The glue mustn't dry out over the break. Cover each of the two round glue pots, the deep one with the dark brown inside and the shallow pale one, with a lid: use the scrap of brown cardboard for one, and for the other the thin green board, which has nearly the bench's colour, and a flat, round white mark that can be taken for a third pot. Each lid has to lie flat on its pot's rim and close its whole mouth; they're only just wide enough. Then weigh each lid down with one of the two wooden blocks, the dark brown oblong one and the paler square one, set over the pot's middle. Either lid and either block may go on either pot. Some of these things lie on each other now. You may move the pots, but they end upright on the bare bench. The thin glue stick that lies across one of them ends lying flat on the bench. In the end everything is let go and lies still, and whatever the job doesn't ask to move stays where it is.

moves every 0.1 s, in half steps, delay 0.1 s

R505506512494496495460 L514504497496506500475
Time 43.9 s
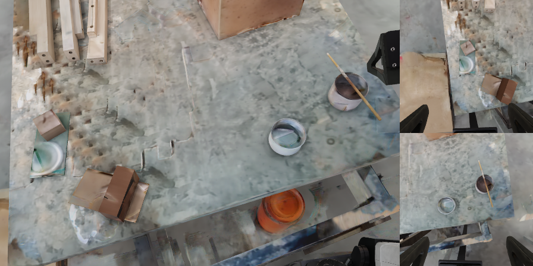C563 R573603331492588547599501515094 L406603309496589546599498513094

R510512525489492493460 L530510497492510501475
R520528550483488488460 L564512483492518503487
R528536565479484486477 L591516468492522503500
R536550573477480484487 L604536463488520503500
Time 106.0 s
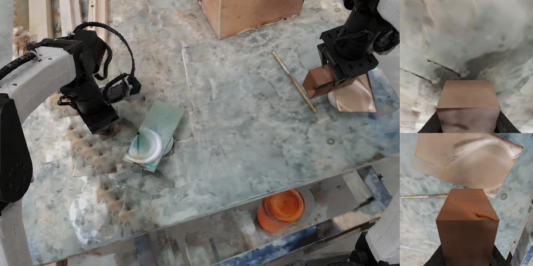C563 R571645359502600507531506405040 L438676345500600499559499419051

R599498539506546503490
R576508531504546504490
R537520515500532504490
R513526511498520504490
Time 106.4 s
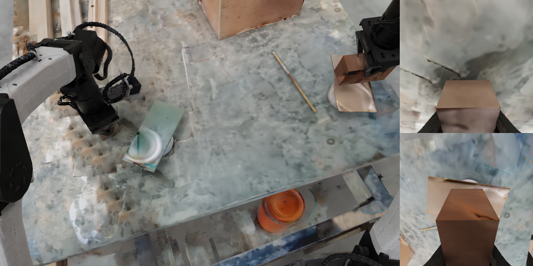C563 R586646364503600507511507401040 L438676345500600499559499419051

R499516506498510504490
R497506506502506502490
R497498506
R497494506504504502490
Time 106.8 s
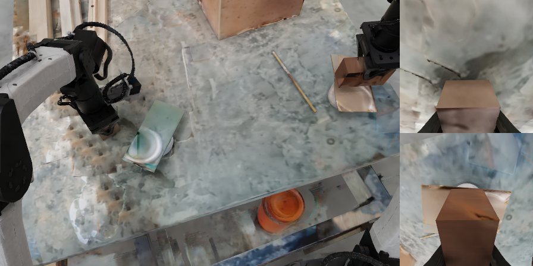C563 R587650364503600504507504400040 L438676345500600499559499419051

R497494506504504502490
R497494506504504502490
R497494506
R497494506
R497494506
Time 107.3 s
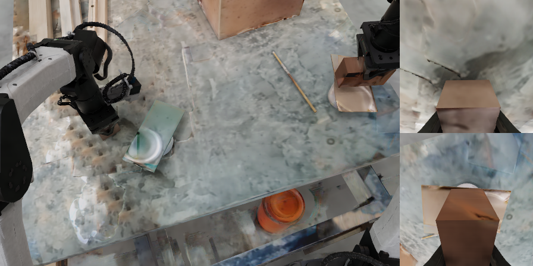C563 R587649364503600504505504400040 L438676345500600499559499419051

R497494506
R497496506
R498496504
hold
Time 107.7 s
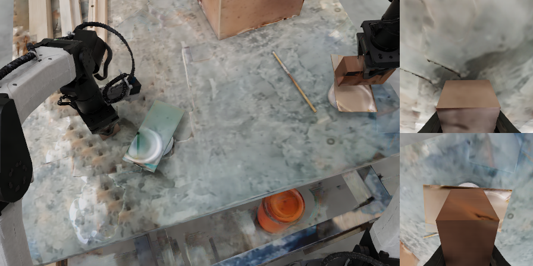C563 R587649365502600505505505400040 L438676345500600499559499419051

hold
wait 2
R502506502 L501460508510500499490
R502516502498500500490 L503420516522500498490
R500526500494500499490 L511390513522500496490
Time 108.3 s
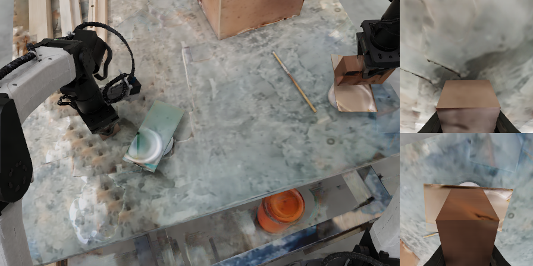C563 R586649365502600505505505400040 L438675345500600499559499419051

R500536496490500501490 L521364508522500496490
R500544496488500501490 L549362494516500495490
R500546496486500501490 L576370485514500495490
R500540496488500501490 L603390471511500493490
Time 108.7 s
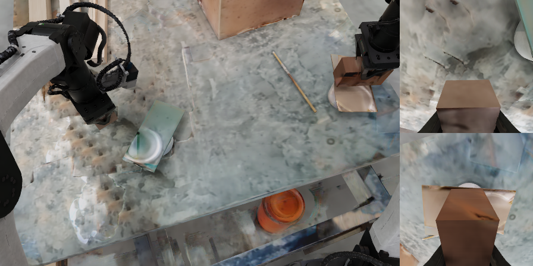C563 R587652365502600503505503400040 L442659345501600506559505419051

R501532494490500501490 L614402462509498493490
R500522496492500499490 L616424462509494491490
R500516496 L618440464509492491490
R500516496 L594472476511490491490
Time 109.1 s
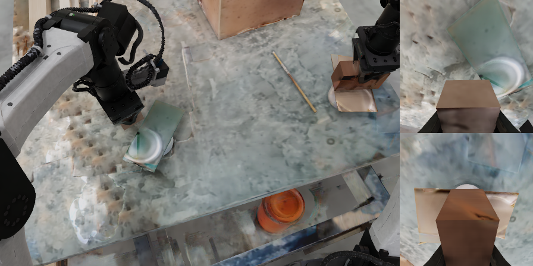C563 R587654365501600501505501400040 L461652337502600505557503418051

R501516494 L571496490511490489490
R501514494 L538526501505490494490
R501512494 L519552510498492498490
R500510496 L515538517500494498490
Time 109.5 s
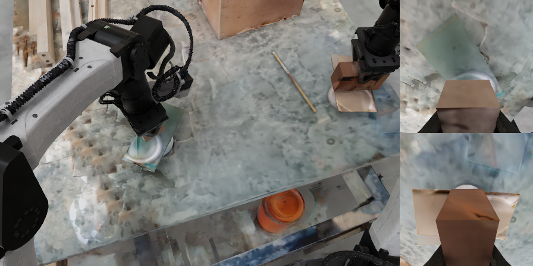C563 R587655365501600500505500400040 L468654333501600503558502419051

R500504496 L512532519
R500502496 L512520519504498496490
R500500496 L510508519506498495490
R500500496 L510506519506498495490
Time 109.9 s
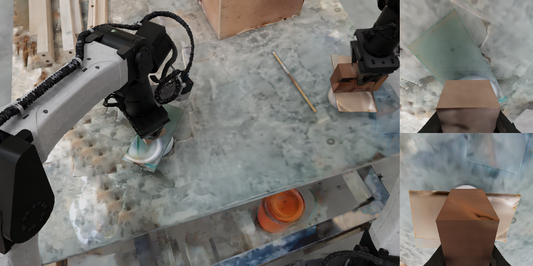C563 R586656365501600499505499400040 L468658333500600501559500419051

R500500496 L510506519506498495490
R502500496 L511506515506498495490
R502500496 L509506511
R502500496 L506506505
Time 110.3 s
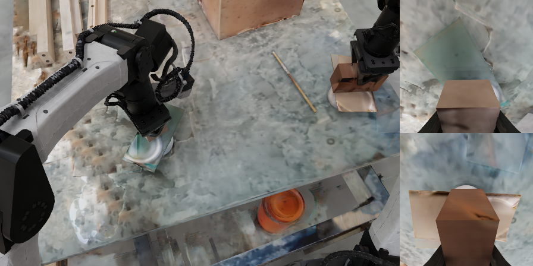C563 R587656365501600499505499400040 L469658335502600504560502420051

L504504500
L502504498
L500502496
L500502496
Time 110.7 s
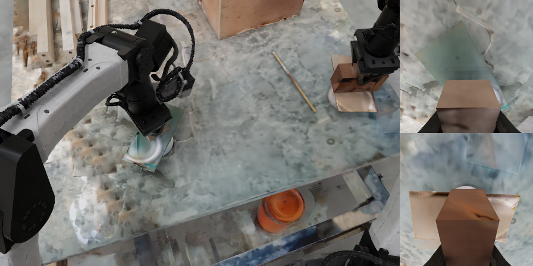C563 R587656365502600499505499400040 L469659335502600504560502420051

hold
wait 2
L500508498498500502490
L498516498496500504490
L498524498494500503490
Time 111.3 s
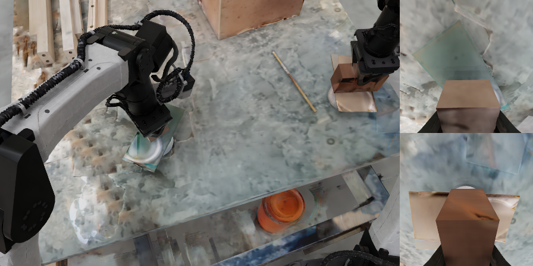C563 R587656365502600499505498400040 L469659335502600503560501420051

L498526498494500503490
L498520498
L498514500496500502490
L498506500
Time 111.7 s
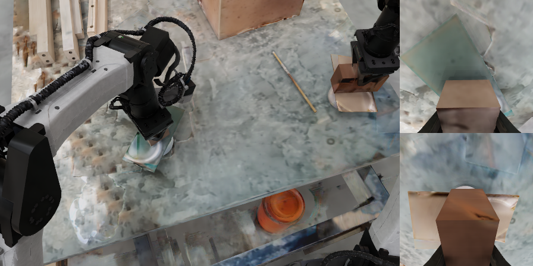C563 R587656365502600498505498400040 L469663335501600500560500420051

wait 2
L502496502
L502496502
L502496502
L500496502
L500496502
L500496500
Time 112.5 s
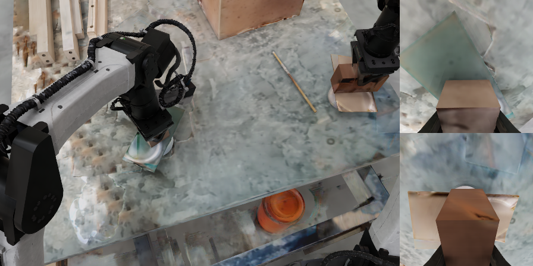C563 R587656365502600498505498400040 L469664335500600499560499420051

hold
hold
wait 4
R498500500500500500531 L498498498500500502528
R498498500500500500531 L498496498500500502528
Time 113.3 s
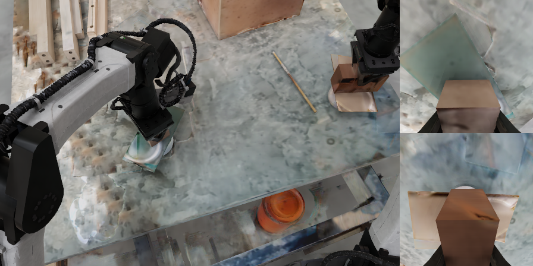C563 R587656365502600498505498400045 L469664335501600499560499420055

R500498500500500500520 L498496500500500500519
hold
R500462500512500499500 L500462502510500497500
R500426502522500498500 L503426506521500492500
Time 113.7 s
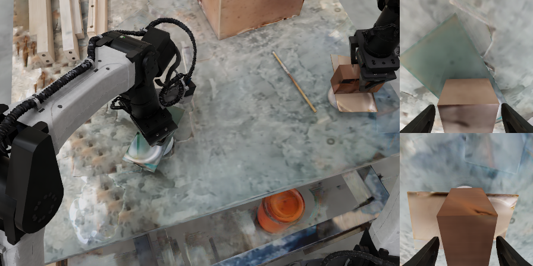C563 R587656365502600498505498400070 L469664335500600499560499420078

R500402500528500496500 L503402506525500488500
R500388502534498497500 L501384508531500487500
R498394498532498497500 L500384504531500487500
R497406494528498496500 L498392500529500488500
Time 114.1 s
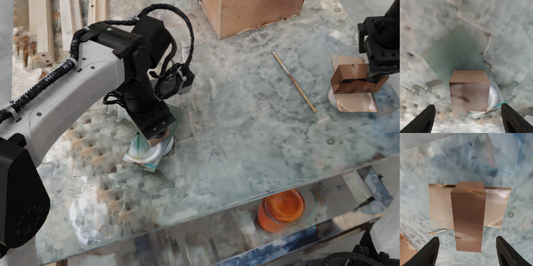C563 R587642365503599512505512401070 L470651336506599510560505420078

R497424494524500498500 L496410498523500490500
R499436494520500498500 L496424498521500492500
R500478502508500501500 L498466502510500497500
R499516508498498502500 L501502506502500500500
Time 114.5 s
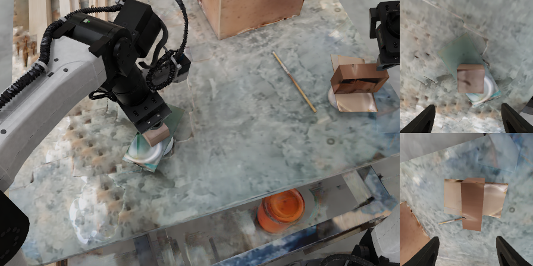C563 R587634363504598520505519402070 L469643335509598516560508421078

R499522510 L501508506
R499520510 L501506506
R499518510 L501504508
R499514510 L501504508
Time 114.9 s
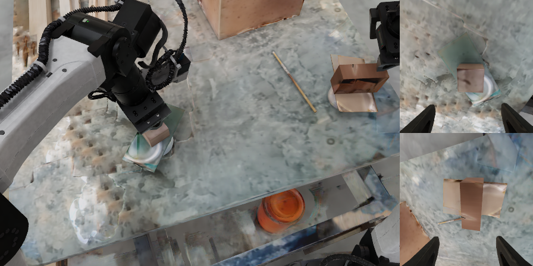C563 R587634363504598519505519402070 L469643335509598516560508421078

R499514510 L501504508
R499514510 L501502508
R499514510 L501502506
R499508508 L501500506
R499504508 L501500506
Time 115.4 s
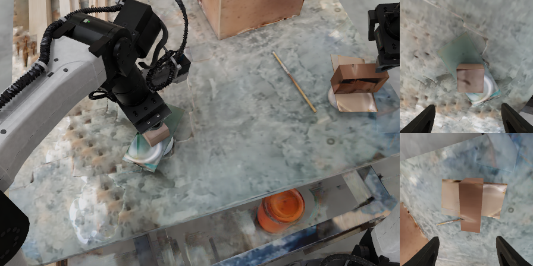C563 R587636363504598517505517402070 L469644335508598516560508421078

R499500508 L501500506
R499500506 L500500504
R499500506
R499500506
R500500504
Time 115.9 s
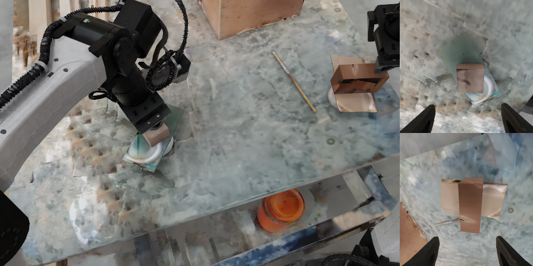C563 R586636364504598517505517402070 L469644335508598516560508421078

hold
hold
hold
hold
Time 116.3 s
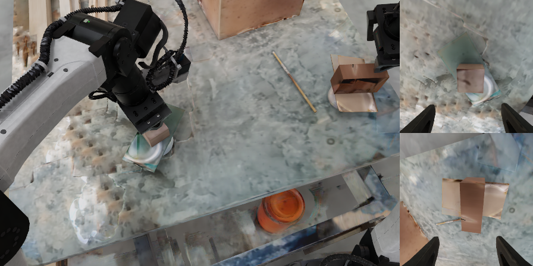C563 R586636364503598518506518402070 L469644335508598516560508421078

hold
hold
hold
hold
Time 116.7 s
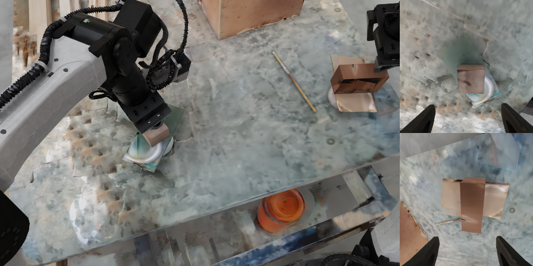C563 R586636364503598518506518402070 L470644335509598516560508421078

hold
hold
hold
hold
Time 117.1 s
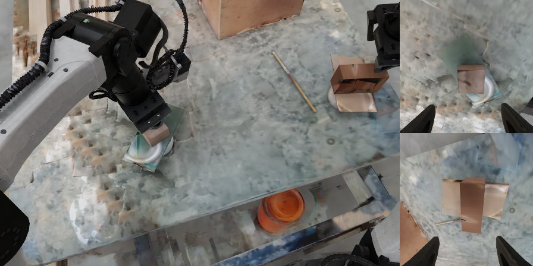C563 R586636364503598518505518402070 L470644335509598516560508421078

hold
hold
hold
hold
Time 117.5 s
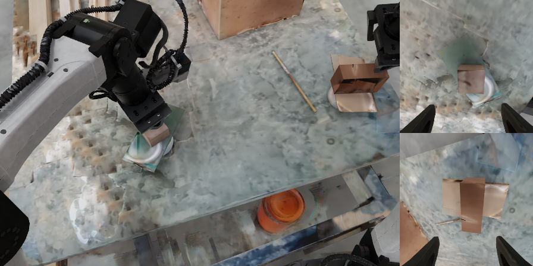C563 R586636364503598518505518402070 L470644335509598516560508421078

hold
hold
hold
hold
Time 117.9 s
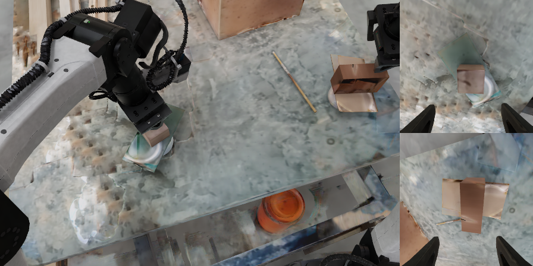C563 R586636364503598518505518402070 L470644335509598516560508421078

done
